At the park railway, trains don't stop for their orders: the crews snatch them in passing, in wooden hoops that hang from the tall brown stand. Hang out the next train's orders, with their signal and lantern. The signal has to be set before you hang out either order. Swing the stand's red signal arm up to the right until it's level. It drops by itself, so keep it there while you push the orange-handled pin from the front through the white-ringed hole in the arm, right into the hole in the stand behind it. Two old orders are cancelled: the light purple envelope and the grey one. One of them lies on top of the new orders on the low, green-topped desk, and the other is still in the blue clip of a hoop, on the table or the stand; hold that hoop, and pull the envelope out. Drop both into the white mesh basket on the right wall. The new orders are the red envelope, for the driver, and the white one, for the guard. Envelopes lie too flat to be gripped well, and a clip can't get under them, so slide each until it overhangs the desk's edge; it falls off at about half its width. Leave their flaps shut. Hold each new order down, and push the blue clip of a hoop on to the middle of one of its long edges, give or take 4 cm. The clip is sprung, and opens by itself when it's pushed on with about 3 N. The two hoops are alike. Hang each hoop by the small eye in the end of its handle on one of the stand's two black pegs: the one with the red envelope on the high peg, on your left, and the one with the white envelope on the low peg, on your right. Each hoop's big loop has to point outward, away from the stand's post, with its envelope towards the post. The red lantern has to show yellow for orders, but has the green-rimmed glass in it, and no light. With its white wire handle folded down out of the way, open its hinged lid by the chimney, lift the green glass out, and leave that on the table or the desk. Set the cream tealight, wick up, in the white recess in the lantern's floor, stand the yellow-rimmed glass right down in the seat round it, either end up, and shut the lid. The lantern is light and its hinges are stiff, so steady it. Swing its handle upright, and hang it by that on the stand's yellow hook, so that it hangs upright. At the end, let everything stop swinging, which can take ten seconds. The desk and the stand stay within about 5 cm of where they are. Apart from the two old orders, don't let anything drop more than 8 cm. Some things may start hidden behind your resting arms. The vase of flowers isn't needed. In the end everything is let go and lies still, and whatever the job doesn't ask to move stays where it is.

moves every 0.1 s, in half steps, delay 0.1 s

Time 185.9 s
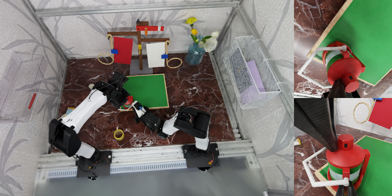C563 R469718346431515571572500569008 L461705349523595520565470569000

R494498496 L526472532502498500500
R494498496 L530466536
R494498496 L535464541506498498500
R494498494 L537464545508496497500
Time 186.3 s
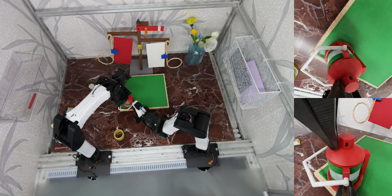C563 R469718347432515571572500569008 L461704350518597514567477570000

R494498494 L543468547508496497500
R494498494 L545474551508496495500
R494498494 L548480553508496495500
R494498494 L552482558509498493500
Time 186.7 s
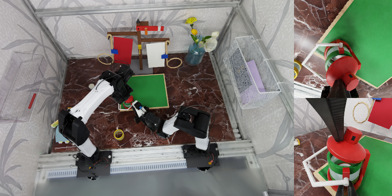C563 R469718347432515572572500569008 L463701351512599510568485571000

R494498494 L554488562511498491500
R494498494 L556494564513498491500
R494498494 L556502564513496491500
R494498494 L554512562511496493500
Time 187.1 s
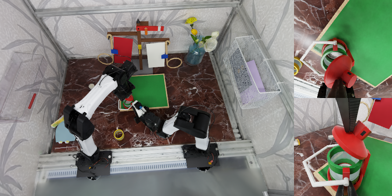C563 R469718347432515572572500569008 L465698354510599507569488571000

R494500494 L548522555508496495500
R494498494 L535532541502496498500
R504498504 L515530519496494502500
R522500532500518502494 L503508508498494502500
